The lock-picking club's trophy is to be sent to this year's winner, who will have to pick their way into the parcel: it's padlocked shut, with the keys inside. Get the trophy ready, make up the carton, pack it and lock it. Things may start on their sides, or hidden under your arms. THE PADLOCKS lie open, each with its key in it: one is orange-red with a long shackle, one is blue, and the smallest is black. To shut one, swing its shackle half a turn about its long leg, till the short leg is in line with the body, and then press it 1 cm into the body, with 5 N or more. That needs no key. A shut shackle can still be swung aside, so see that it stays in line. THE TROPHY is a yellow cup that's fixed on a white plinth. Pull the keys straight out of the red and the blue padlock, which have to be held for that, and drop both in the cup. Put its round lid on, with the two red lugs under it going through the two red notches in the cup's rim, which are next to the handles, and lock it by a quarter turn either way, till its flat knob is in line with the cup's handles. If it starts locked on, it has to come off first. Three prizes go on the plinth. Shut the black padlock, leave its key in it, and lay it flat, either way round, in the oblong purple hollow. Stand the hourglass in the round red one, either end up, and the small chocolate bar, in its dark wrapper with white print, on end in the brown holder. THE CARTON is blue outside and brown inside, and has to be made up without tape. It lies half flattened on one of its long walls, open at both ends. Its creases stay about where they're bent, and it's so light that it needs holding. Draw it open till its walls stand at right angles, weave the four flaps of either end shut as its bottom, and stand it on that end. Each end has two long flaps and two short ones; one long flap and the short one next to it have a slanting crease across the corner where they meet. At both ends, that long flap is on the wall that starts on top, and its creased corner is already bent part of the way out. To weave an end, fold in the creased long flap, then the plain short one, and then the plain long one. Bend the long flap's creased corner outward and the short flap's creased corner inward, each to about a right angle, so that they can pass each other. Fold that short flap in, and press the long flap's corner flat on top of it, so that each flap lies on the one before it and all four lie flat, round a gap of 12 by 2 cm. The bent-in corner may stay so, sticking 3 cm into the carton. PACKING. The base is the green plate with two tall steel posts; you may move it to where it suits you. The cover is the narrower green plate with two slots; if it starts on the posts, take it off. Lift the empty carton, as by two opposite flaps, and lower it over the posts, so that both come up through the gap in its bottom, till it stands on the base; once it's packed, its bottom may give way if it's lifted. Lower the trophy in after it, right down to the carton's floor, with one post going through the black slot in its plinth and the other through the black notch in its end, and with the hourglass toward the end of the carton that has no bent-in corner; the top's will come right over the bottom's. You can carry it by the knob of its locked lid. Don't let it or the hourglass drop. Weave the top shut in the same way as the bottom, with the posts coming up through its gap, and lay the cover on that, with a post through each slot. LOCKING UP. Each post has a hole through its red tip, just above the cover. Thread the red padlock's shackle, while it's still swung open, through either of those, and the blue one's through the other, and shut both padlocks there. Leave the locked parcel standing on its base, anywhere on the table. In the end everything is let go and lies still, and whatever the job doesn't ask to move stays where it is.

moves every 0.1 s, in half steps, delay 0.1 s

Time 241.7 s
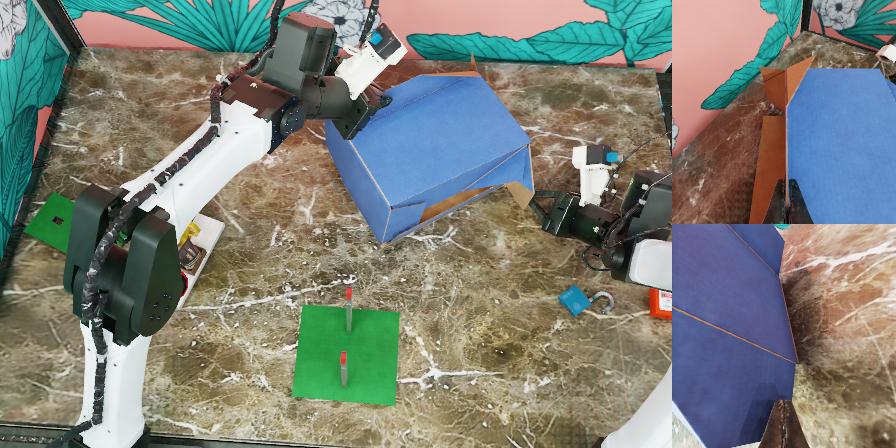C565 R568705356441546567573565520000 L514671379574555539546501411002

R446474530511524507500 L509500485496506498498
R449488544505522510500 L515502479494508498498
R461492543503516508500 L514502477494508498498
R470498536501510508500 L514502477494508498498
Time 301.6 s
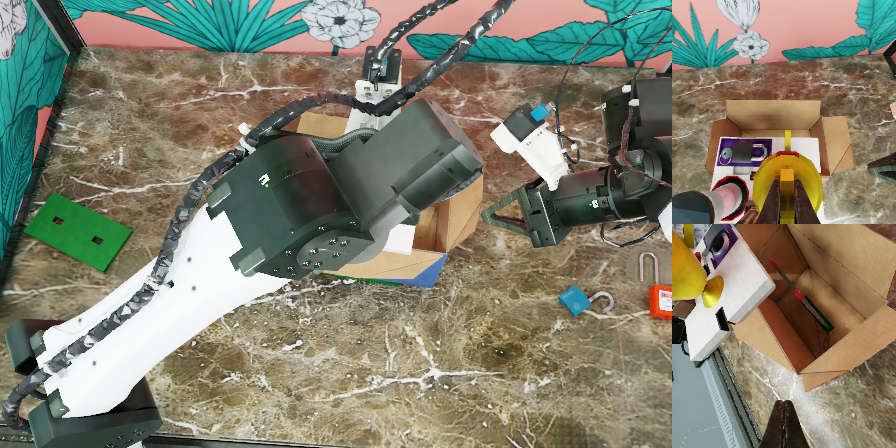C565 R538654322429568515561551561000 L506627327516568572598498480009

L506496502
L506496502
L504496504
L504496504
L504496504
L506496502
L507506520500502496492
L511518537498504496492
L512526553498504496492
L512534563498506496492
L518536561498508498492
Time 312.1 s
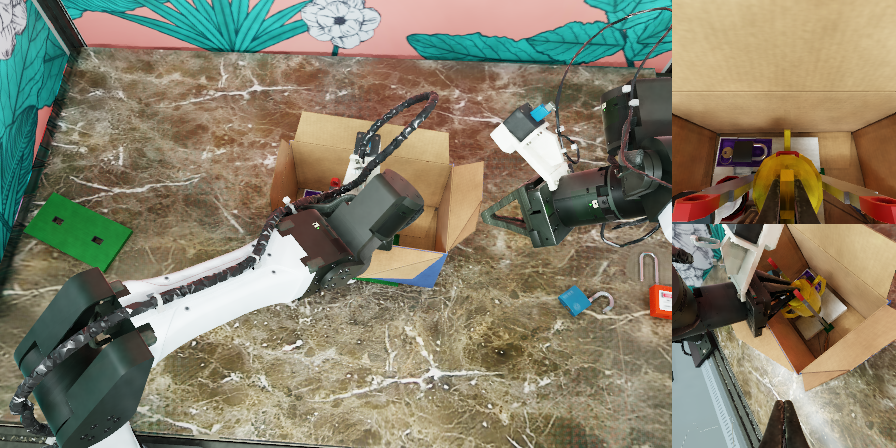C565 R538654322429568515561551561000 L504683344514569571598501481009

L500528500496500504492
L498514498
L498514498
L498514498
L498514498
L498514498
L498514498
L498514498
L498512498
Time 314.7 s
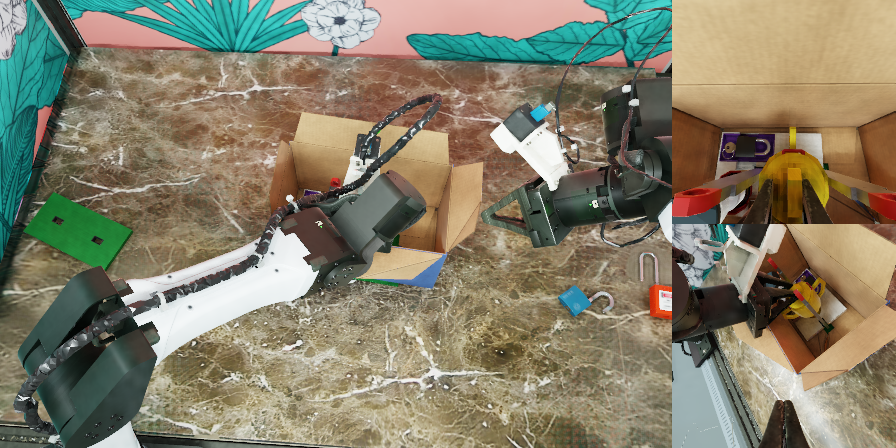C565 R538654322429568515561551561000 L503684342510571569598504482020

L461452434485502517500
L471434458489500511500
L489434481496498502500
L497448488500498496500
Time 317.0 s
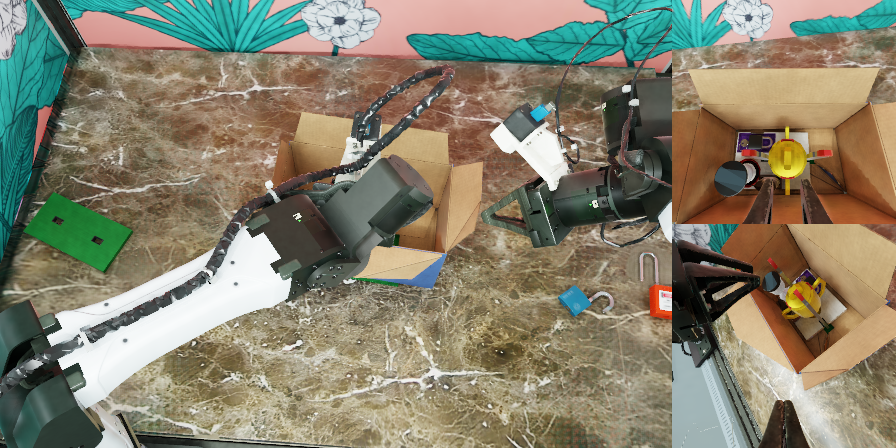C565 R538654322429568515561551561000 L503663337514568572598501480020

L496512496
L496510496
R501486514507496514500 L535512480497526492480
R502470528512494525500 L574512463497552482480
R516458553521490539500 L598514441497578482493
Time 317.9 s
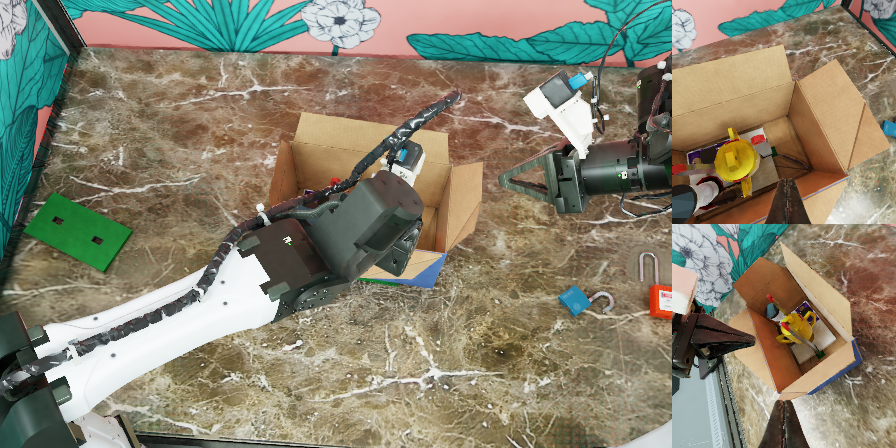C565 R544651334417552519550554568000 L517665328547567558581494442000

R510476523521490517500 L604522431503606492500
R505482512515494509500 L598526435505602492500
R502486506509496507500 L594532439508600493500
R500486502506496506500 L593538458508578495500
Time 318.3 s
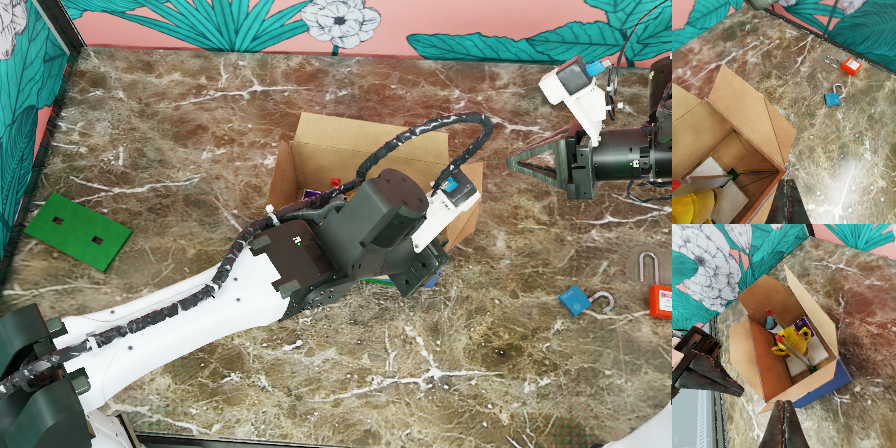C565 R546649338413546520544551574000 L530667319569565532546494411000

R500488502504498506500 L596542473508558495500
R500488502502498506500 L568522501506536494500
R500488502502498506500 L534504524502522494500
R500488502500500506500 L508488530499516492500
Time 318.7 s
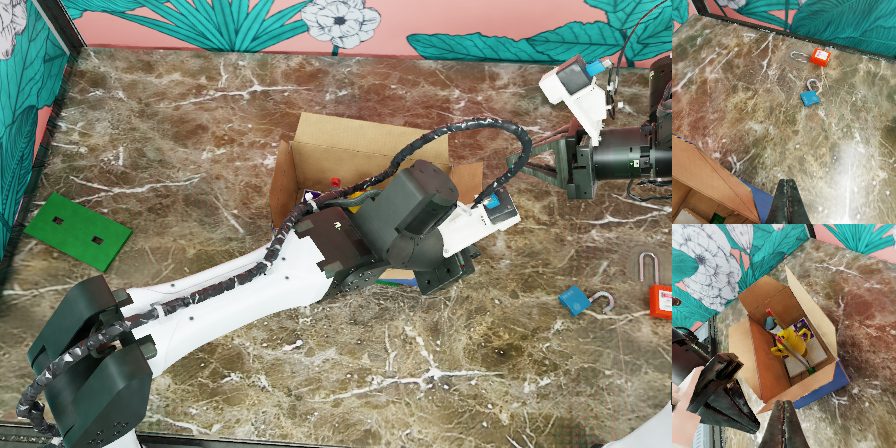C565 R546649338413545520544549575000 L540672318575564518524498403000

R500488502500500506500 L494486534499512492500
R500488500500500506500 L478518528496510498500
R500488500500500506500 L467542516492508505500
R500488500500500506500 L467544510492508507500
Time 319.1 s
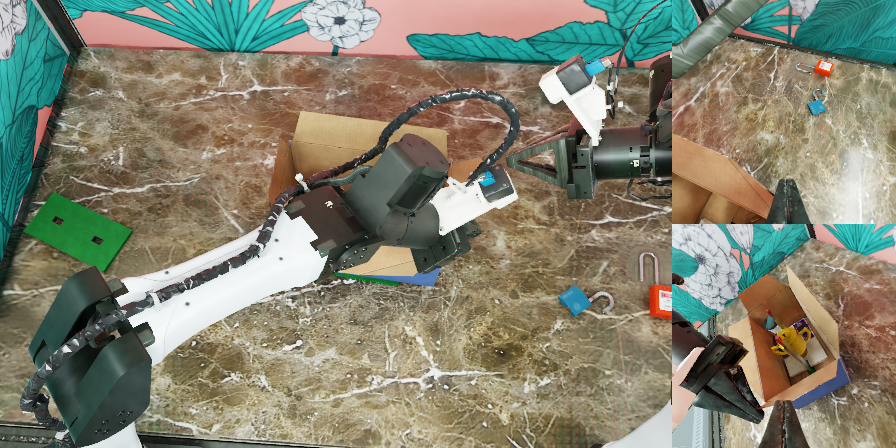C565 R546649339413545520544549575000 L539668323578561518522500402000

R500490500500500506500 L467542510494504506500
R500490498498500506500 L476530506496504506500
R500490498498500506500 L482526501496502506500
R500490498498500506500 L493500480494502506500
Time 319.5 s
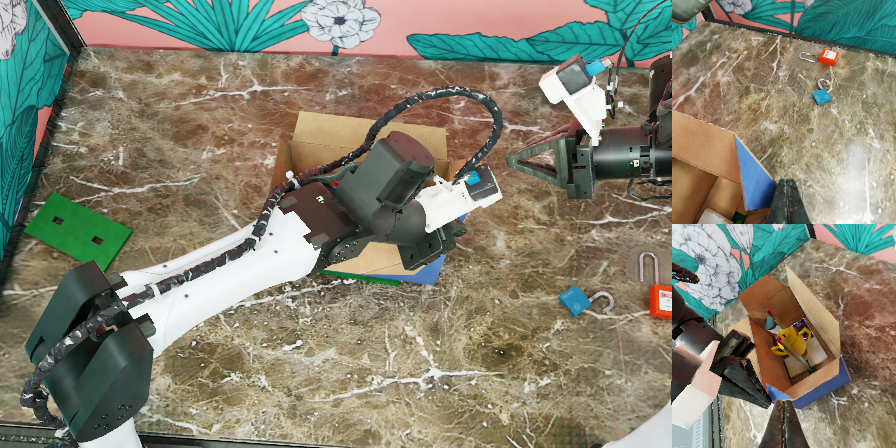C565 R546649339413545520544549575000 L536672325576563517522500402000

R500490500500500506500 L497478460492500507500
R500490500500500506500 L489438453491496509500
R500490500 L483398453490492507500
R500492500 L466366468492482501500
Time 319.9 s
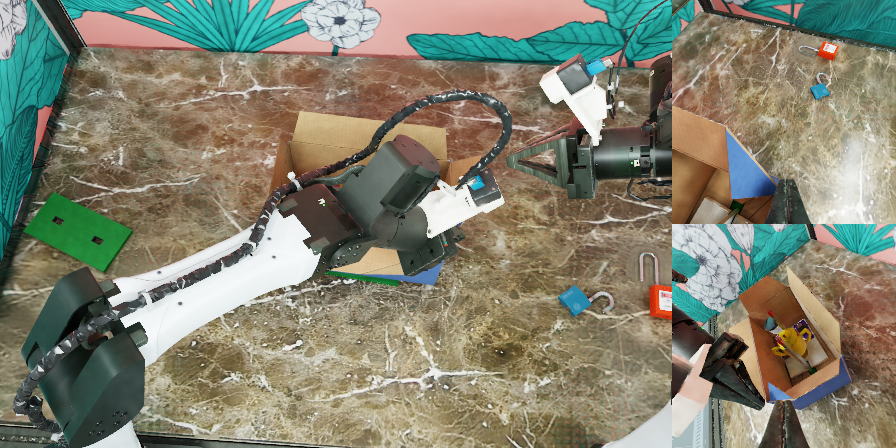C565 R546649339413545520543549575000 L535668322573566518524500403000

R500492498 L447360482492472497500
R500492500 L417398484488454497500
R500492498 L398434481484442495500
R500492498 L386478476479434487500
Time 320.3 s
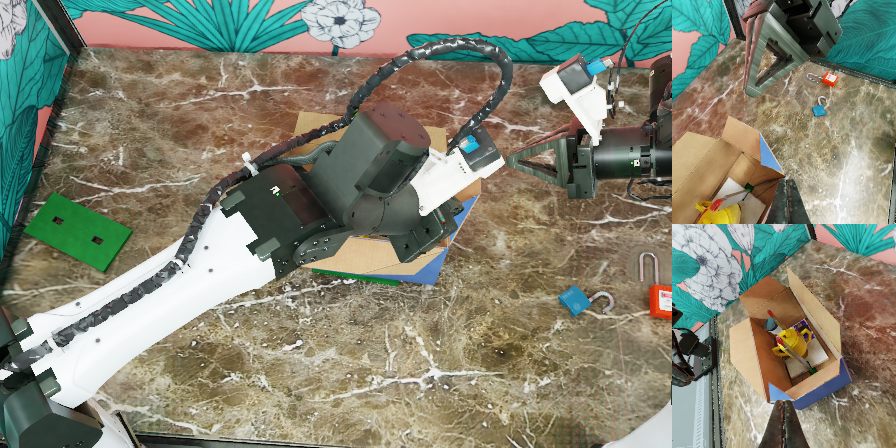C565 R546649338413545520543549576000 L528644320573561531539500408000

R500492498 L382510476478430477500
R500492498 L388548480478432473500
R500492498 L405564486484436467500
R500492500 L423580491488446465500
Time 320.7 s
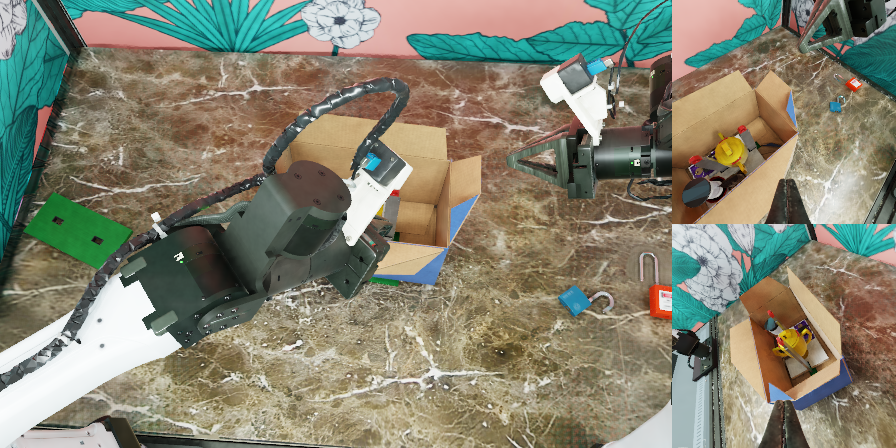C565 R546649339413544520543550576000 L507645314563560549566490426000

R500494500 L437588494490454465500
R500496500 L454598497492462466500
L468602498494470468500
L482608497494480476500
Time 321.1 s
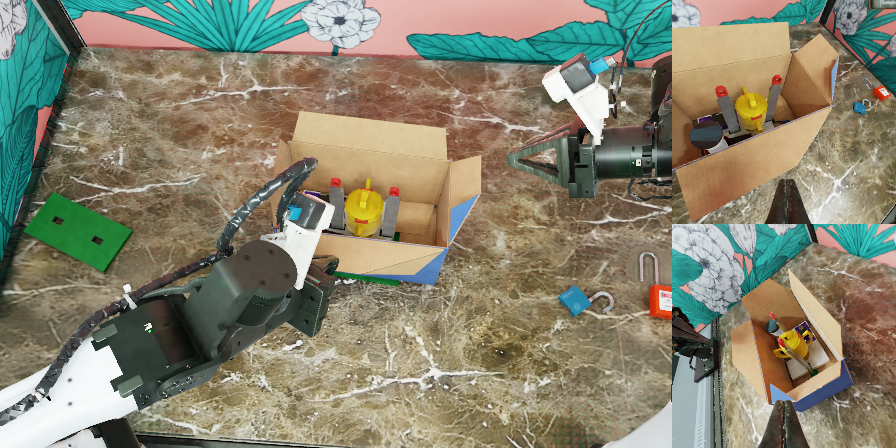C565 R546648339412543521542550576000 L494661311557557559579480442000

L488608497495486482500
L498572498497492488500
L502542500497496490500
L508514503499498492500
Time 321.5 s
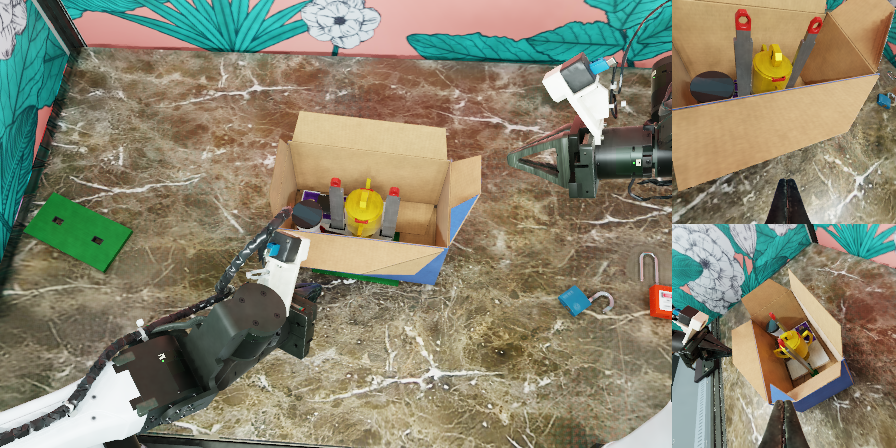C565 R546648338412543521542550576000 L488680309554557562584474452000

L504512502500498496500
L500518500
L500520498
L502518498
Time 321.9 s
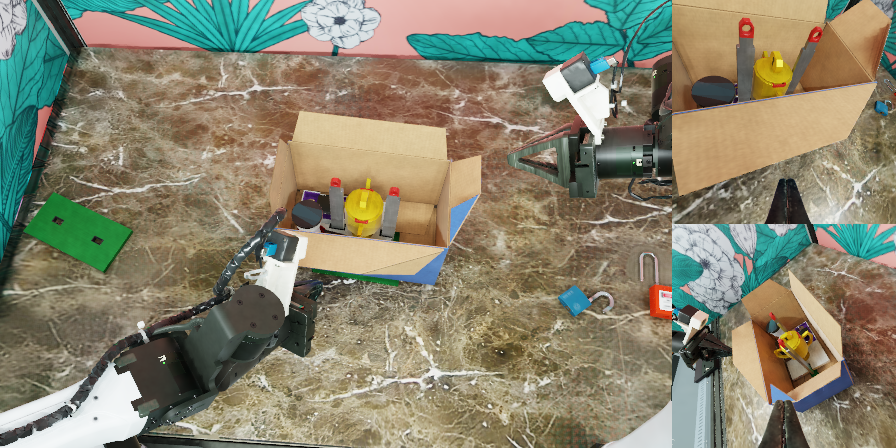C565 R546648339412543521542550576000 L488680310554554564584473453000

L504518496
L504518496
L504518496
L504518496
L504518496
L504518496
L504518496
L504518496
L504518496
L502516496
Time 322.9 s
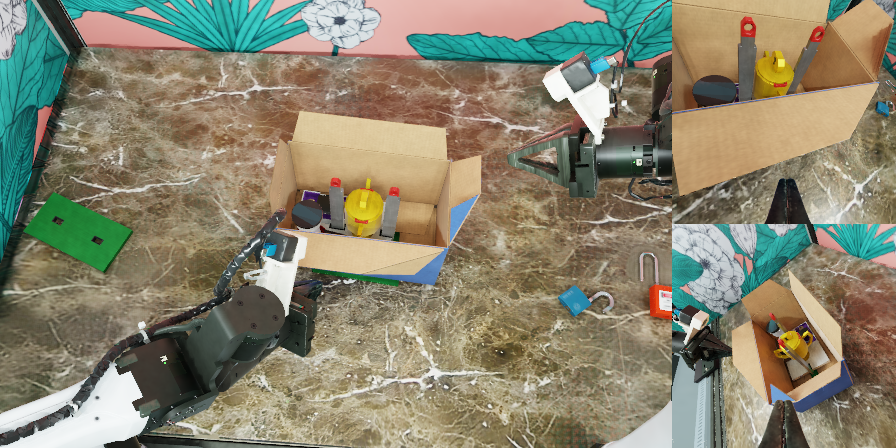C565 R546648339412543521542550576000 L488681310554555564584473453000

L504508496
L504502496
L504500498
L504500498
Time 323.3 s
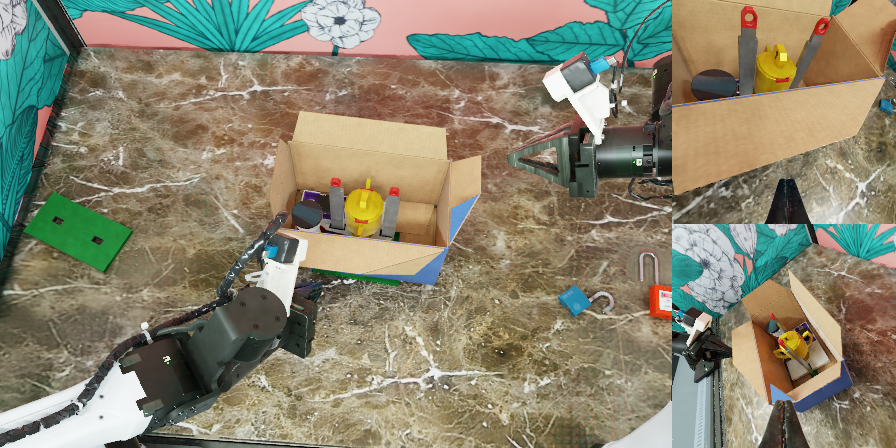C565 R546648339412543521542550576000 L488682310553555564584473453000

L504502498
L504502496
L504502496
L502502496
L502502498
L502502498
L502500498
L519498519500498498500
L535496542500492494500
L533496540492494503500
L524482534488496505500
L511450521486496507500
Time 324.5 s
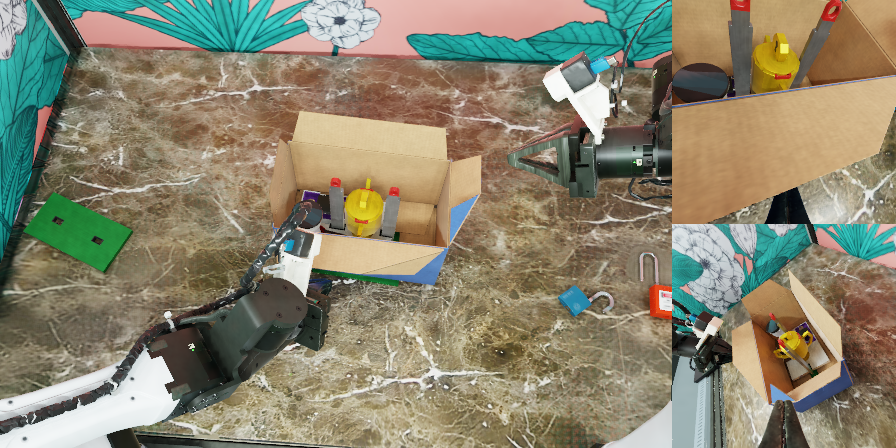C565 R546648339412543521542550576000 L492685314551559563586474456000

L498444506483498511500
L495444508481500515500
L493446517479502517500
L494456532479500517500
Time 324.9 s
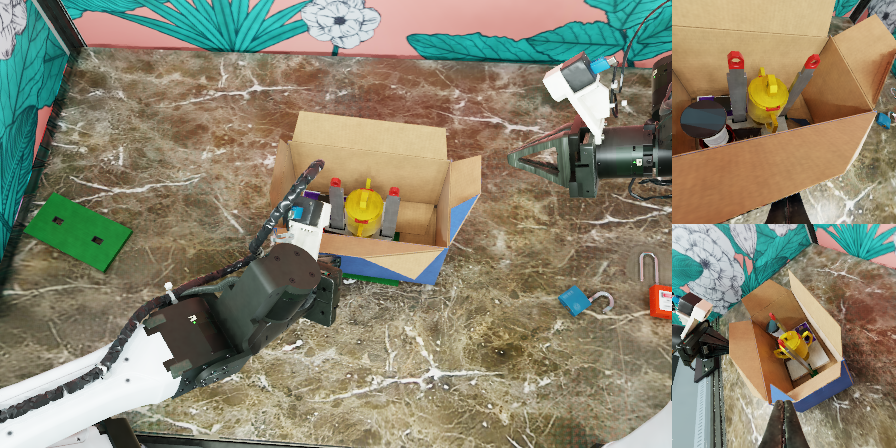C565 R546648339412543521542550576000 L494673317549561562587473458000

L499466542477500518500
L501484550477500518500
L506490556477500518500
L508506558479500517500
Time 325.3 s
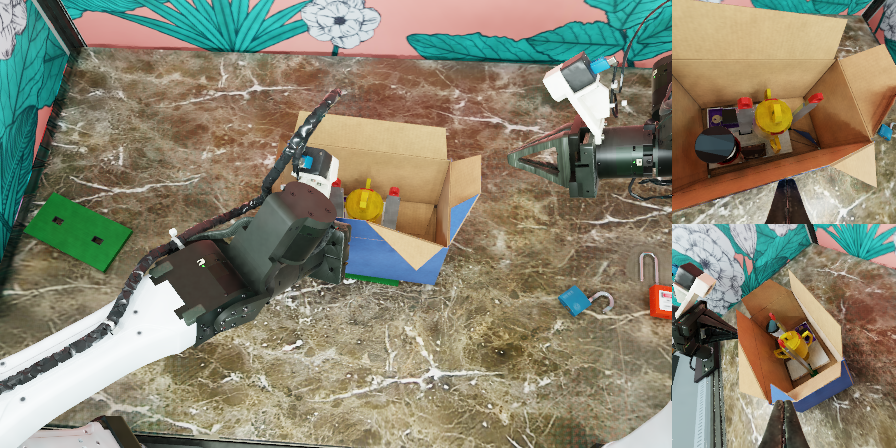C565 R546648339412543521542550576000 L496667326543569558590474464000

L508518558479500515500
L505538548479498515500
L505552538479496513500
L499558518481498511500
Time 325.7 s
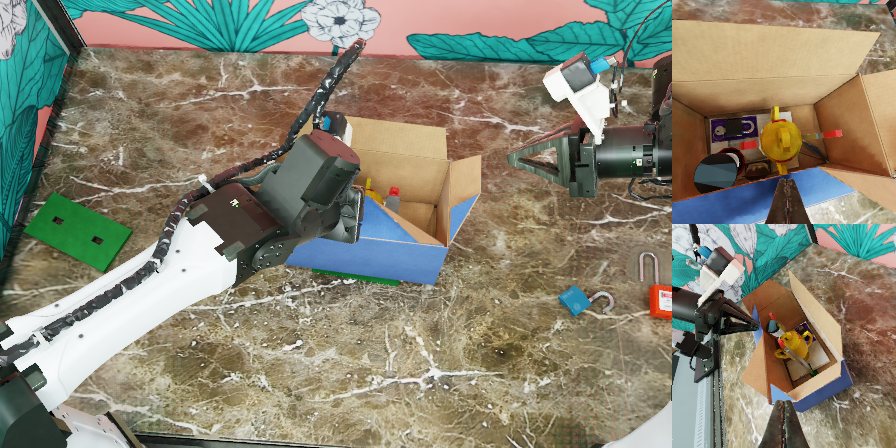C565 R546648339412543521542550576000 L499670337537576553592477469000

L494560506485498509500
L490546495487500509500
L485536489487500509500
L478494469488502507500
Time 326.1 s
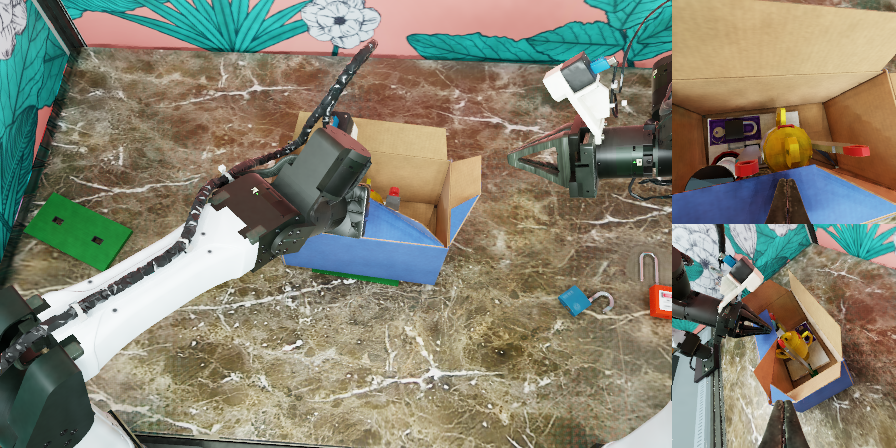C565 R546648339412543521542550576000 L499676339534579550593479471000

L473454452492504505500
L460416447492512503500
L455380453494520496500
L450370473503542492500
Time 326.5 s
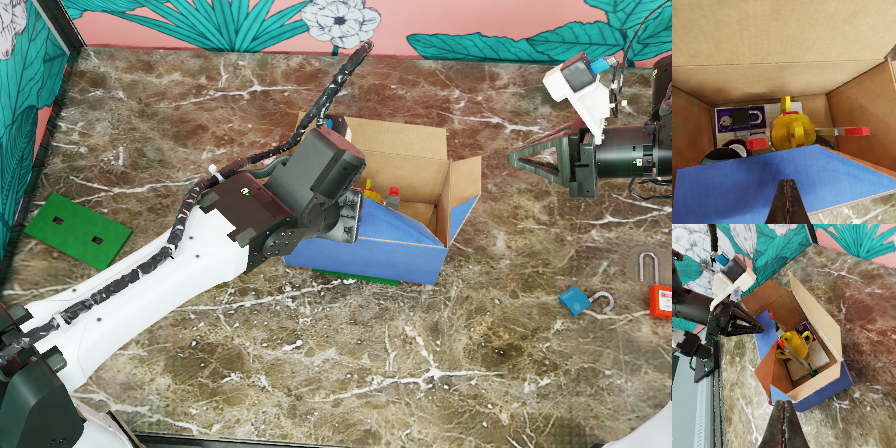C565 R546648339412543521542550576000 L497671335533581548593480470000

L439390488509560491500
L420438499512578497500
L418464506516590499500
L419472518532598498500
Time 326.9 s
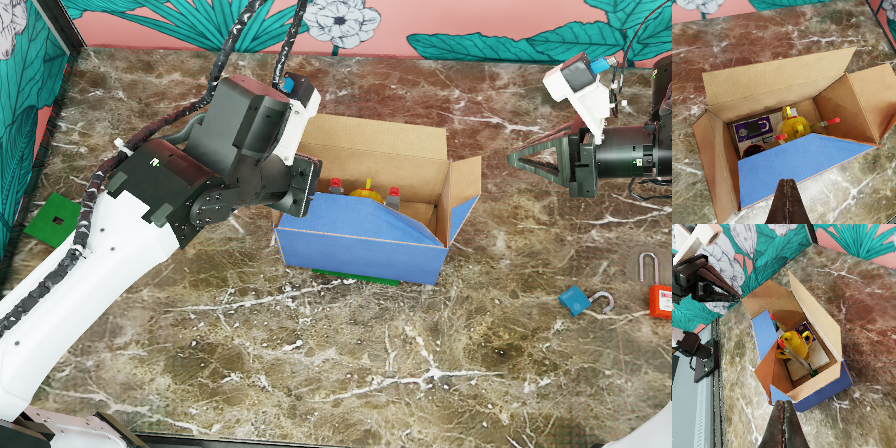C565 R546648339412543521542550576000 L485656339547576544584478450000

L421470523546600493500
L434510527546590499500
L446556526541578507500
L495582518527558508500
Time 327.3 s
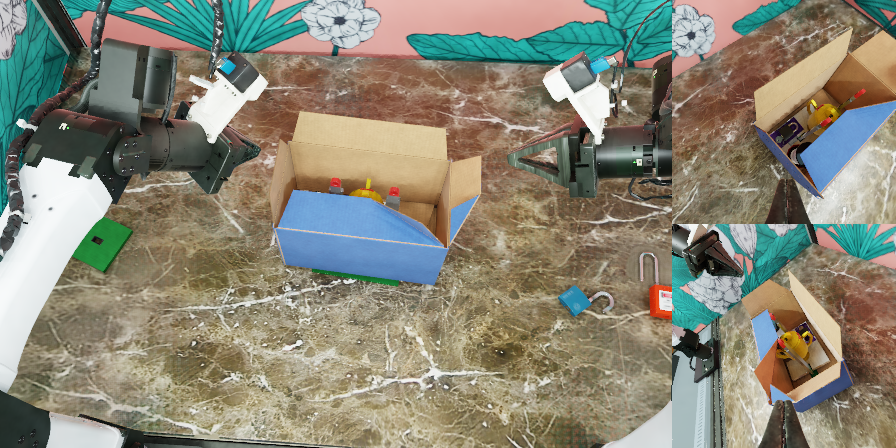C565 R546648339412543521542550576000 L468656348560570539561491422000

L533584514515538507500
L565536508510522505500
L576494503508510505500
L572490497501498512500
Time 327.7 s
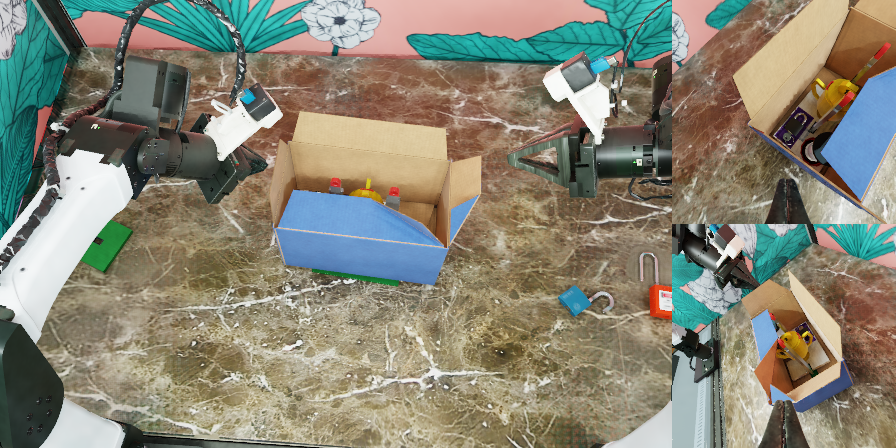C565 R546648339412543521542550576000 L470669350562572532548498412000

L562500496493490517500
L556522500489486515500
L548542501487484513500
L528556494485488511500
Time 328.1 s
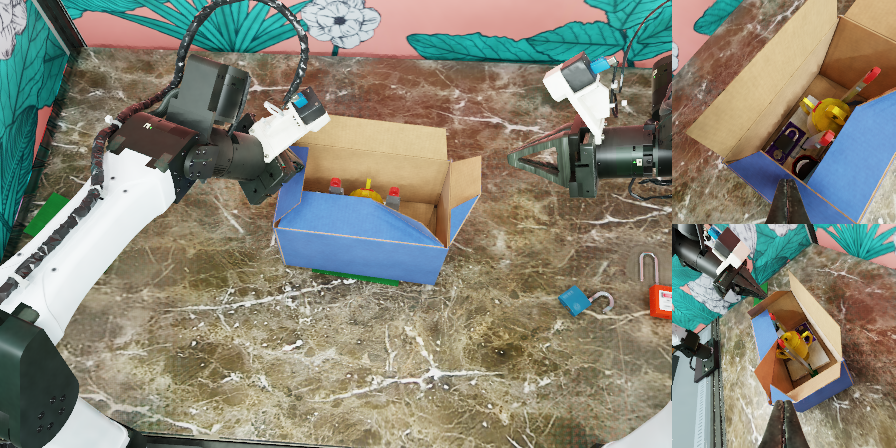C565 R546648339412543521542550576000 L483670349556577532547503412000

L513558487483492509500
L501544484484494505500
L495534480484498505500
L478494477490498503500
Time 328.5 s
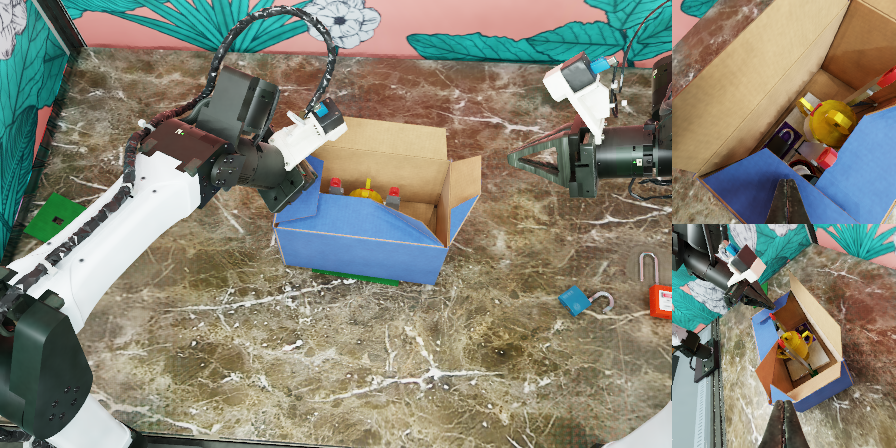C565 R546648339412543521542550576000 L486675348552579531550501413000

L464456472494498502500
L456458465490498505500
L453460459488500507500
L466464472494500502500
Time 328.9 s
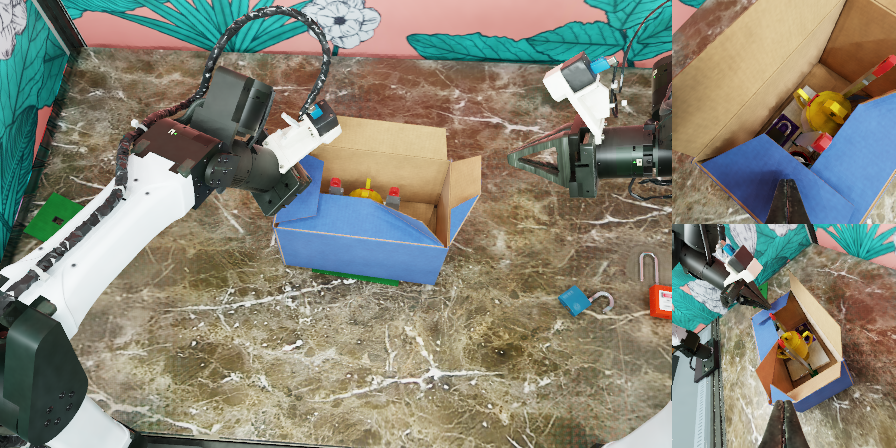C565 R546648339412543521542550576000 L483674346550581530551499414000

L481472481
L487476489500502500500
L489476493
L490476495
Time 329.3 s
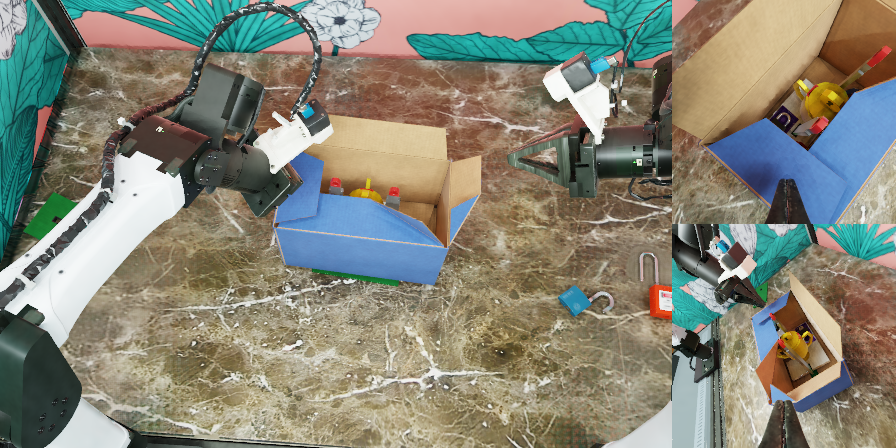C565 R546648339412543521542550576000 L481673345549582529552498415000

L490476495
L490476495
L492476495
L492476495
L494478494
L493480492
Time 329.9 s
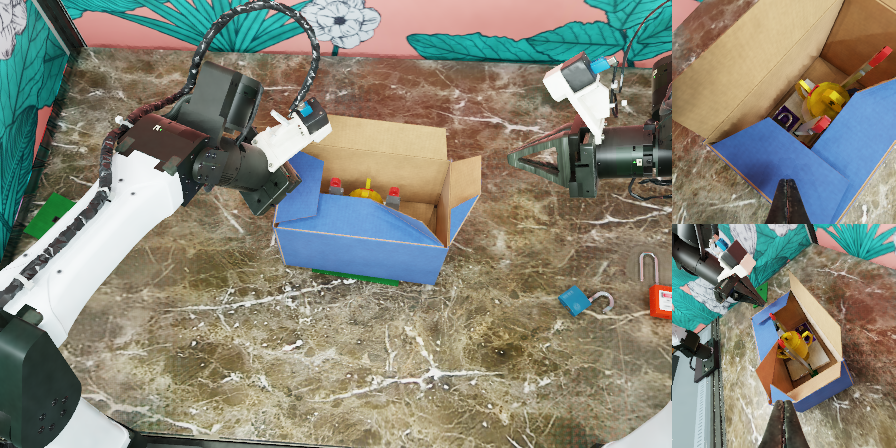C565 R546648339412543521542550576000 L481672345549582529552499414000

L493480492
L495482492
L500488494
L502494494
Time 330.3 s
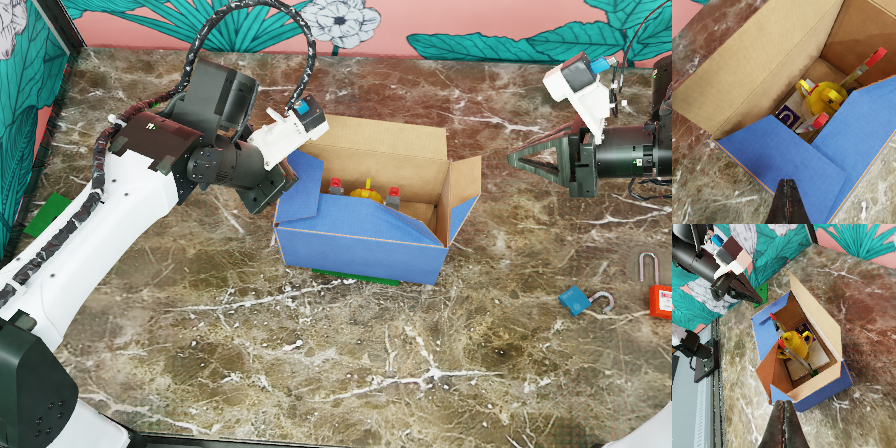C565 R546648339412543521542550576000 L480670345549582530552500414000

L502496496
L502496496
L502496496
L502496496
L502496496
L502496496
L502496496
L502496498
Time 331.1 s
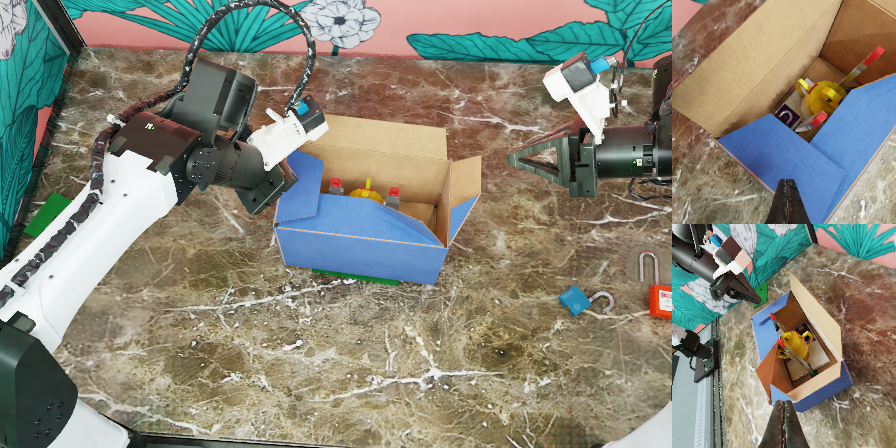C565 R546648339412543521542550576000 L480670344549582529552500414000

L504496498
L504496498
L504498498
L504498498
R492504531509500481500 L470500506502480504540
R482510559518498465500 L439504512505460508540
R469514600532496444500 L403510517509434507540
